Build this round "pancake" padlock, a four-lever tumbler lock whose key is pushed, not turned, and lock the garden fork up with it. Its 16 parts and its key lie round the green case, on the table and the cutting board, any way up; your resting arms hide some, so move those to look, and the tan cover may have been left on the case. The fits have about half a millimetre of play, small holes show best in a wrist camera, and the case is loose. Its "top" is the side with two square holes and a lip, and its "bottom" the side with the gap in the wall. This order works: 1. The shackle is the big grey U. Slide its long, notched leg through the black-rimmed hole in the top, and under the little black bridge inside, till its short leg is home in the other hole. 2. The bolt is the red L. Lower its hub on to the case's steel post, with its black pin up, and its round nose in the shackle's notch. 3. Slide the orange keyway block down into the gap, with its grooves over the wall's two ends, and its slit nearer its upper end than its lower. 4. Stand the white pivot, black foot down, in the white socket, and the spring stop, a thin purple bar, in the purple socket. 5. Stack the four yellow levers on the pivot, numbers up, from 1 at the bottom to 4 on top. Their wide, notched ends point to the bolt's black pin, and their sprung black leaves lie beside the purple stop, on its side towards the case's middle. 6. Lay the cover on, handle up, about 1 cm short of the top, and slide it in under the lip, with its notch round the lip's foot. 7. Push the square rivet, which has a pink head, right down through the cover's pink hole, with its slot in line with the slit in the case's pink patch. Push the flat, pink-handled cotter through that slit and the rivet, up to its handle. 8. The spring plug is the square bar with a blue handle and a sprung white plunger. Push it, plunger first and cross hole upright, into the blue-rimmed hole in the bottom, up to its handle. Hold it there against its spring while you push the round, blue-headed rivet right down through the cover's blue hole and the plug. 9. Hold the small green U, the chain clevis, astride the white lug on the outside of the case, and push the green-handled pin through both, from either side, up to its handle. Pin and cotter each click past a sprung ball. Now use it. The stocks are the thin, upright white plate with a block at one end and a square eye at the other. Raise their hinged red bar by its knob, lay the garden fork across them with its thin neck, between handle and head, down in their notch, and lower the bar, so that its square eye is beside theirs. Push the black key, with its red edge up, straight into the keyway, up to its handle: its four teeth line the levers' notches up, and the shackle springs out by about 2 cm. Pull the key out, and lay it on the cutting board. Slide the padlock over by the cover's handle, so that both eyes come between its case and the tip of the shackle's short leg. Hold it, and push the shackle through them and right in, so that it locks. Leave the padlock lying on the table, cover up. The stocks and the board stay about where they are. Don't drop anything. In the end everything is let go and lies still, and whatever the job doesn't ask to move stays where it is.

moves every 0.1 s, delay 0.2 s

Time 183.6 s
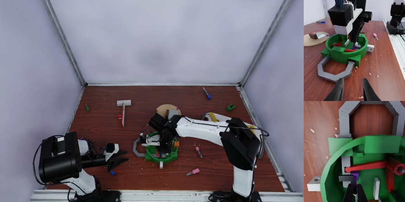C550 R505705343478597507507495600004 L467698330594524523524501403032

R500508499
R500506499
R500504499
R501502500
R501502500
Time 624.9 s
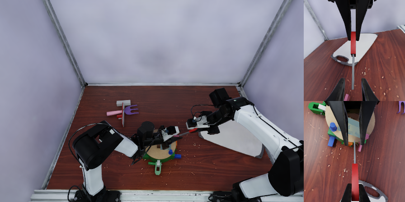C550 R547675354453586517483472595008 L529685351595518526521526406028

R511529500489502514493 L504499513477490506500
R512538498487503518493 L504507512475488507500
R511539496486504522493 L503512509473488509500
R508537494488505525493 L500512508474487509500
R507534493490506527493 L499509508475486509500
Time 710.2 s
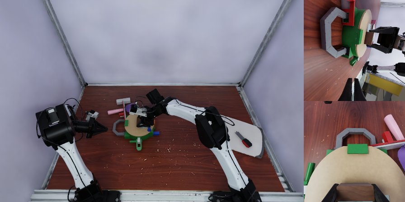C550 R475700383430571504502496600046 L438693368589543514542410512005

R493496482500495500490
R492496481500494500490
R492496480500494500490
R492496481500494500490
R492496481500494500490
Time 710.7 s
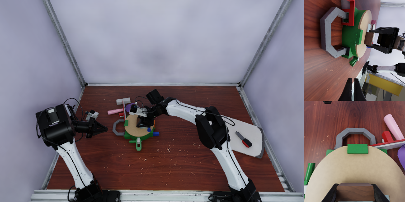C550 R475700382430571505503496600046 L438693368589543514542410512005

R492496481500493500490
R492496481500493500490
R492496481500493500490
R492496481500493500490
R493496481500493500490
R493496481500493500490
R492496481500493500490
R493496482500493500490
R493496482500493499490
R493496482500493500490
R493496482500493500490
R494496484500494500490
R495496486501494500490
R496496487501494500490
R497495488500494500490
R497495489500494500490
R498495491500494500490
R499495492500494500490
R499495493501494500490
R500495494500494500490
R501495495500494500490
R501495497500494500490
R502494498500494500490
R502495499500494500490
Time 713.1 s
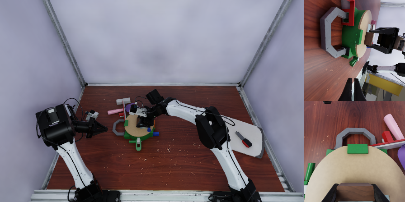C550 R475700382430571505503496600046 L438693368589543514542410512005

R503495500500494501490
R503495500501494501490
R502495499501495501490
R501495498501495502490
R501495498501495502490
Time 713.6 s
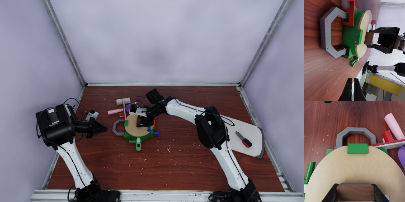C550 R475700382431572504502496600046 L438693368589543514542410512005

R502495498501495501490
R502495498501495501490
R501495498501495501490
R500495498500495502490
R500495498500496502490
R499495498
R498495499
R498495499
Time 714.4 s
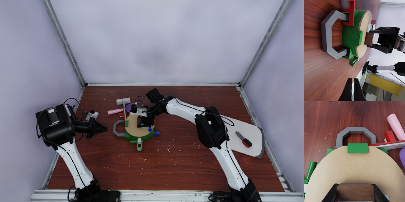C550 R476700382431572501497495600046 L438693368589543514542410512005

R498495500
R497495500
R497495501
R497495499
R496495497
R496495497
R497495496
R497495495
R497495494
R497494493
R497494493
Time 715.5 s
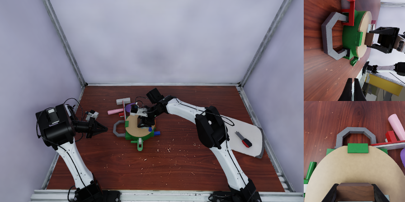C550 R476700382430572501497496600045 L438693368589543514542410512005

R497494492
R497494491
R496494489
R496494489
R496494488
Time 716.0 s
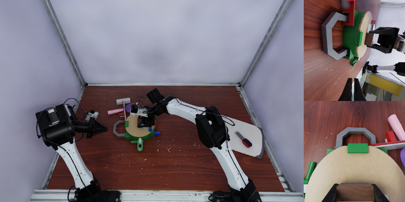C550 R476700382430571501497495600045 L438693368589543514542410512005

R496493487
R495493487
R495493487
R495493487
R495493487
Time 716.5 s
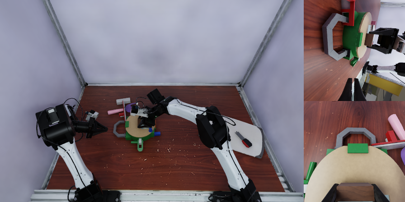C550 R476700381430571502498495600046 L438693368589543514542410512005

R494493487
R494493487
R494493487
R494493488
R494493490
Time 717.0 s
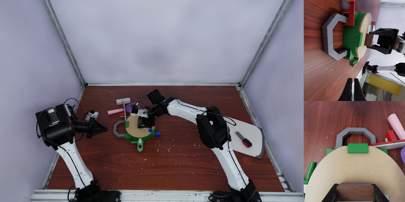C550 R476700381430571503499495600046 L438693368589543514542410512005

R495493492
R496493494
R496494496
R497494497
R498494499
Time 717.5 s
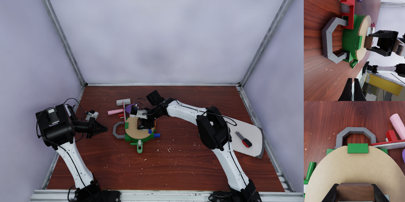C550 R475700378431572502499496600046 L438693368589543514542410512005

R499494500
R499494501
R499494501
R499494501
R499495501
R499495501
R499495501
R499495501
R499495502
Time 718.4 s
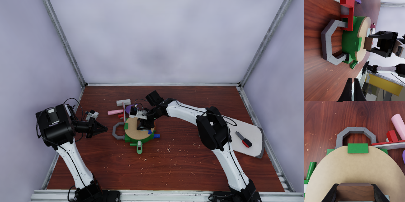C550 R475700378431572501498496600046 L438693368589543514542410512005

R498495502
R498495502
R498495502
R498495502
R499497502
R499498502
R499499502
R499500501
R499501501
R499502501
R499502501
R499503500
R499503500
R500503500
R500503500
R500503500
R499503500
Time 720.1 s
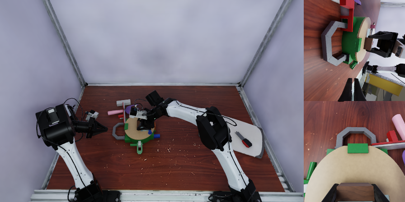C550 R475700377431572501497496600046 L438693368589543514542410512005

R500503500
R499502501
R499502501
R500502501
R500502501
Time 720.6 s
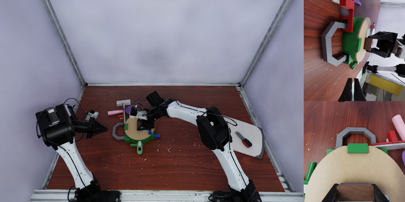C550 R475700377430572501497496600046 L438693368589543514542410512005

R500502501
R500502501500500500523
R499502501500500500523
R500502501500500500520
R504505509503503497500
R506505511503504497500
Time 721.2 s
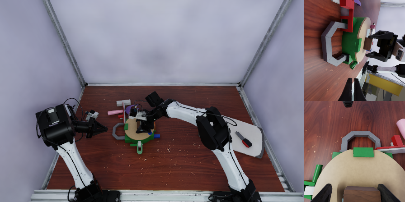C550 R474699374428570497494498600067 L438693368589543514542410512005

R506505511503504497500
R505505511503504497500
R505505510503504497500
R504504509502503497500
R503503507501502498500
R502502504
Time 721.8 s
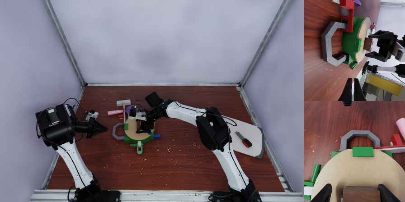C550 R474700375430571499496497600067 L438693368589543514542410512005

R501501503
R500501502
R500501502
hold
hold
hold
